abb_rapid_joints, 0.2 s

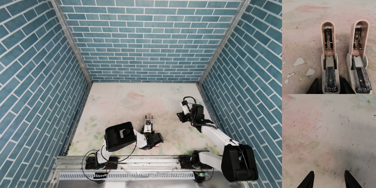R joints 2 67 30 -8 -13 -12, 318 -254 101, 69 25 -68, 34 -94 -1, 48. L joints -71 115 48 6 -58 -55, 248 9 13, 89 3 -46, 1 -100 -4, 37. Camera -133 65 884, 63 -1 -77, -1 -100 1
T_ROB_R: MoveAbsJ [2.2,66.8,30.4,-7.6,-12.9,-11.9], vmax, fine, tool0;
T_ROB_R: g_MoveTo 48.4;
T_ROB_L: MoveAbsJ [-71.4,115.3,47.6,6.3,-57.9,-55.2], vmax, fine, tool0;
T_ROB_L: g_MoveTo 37.0;

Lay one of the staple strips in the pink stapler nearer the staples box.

T_ROB_R: g_MoveTo 48.3;
T_ROB_L: MoveAbsJ [-71.7,114.6,47.3,6.4,-56.9,-55.4], vmax, fine, tool0;
T_ROB_L: g_MoveTo 41.5;
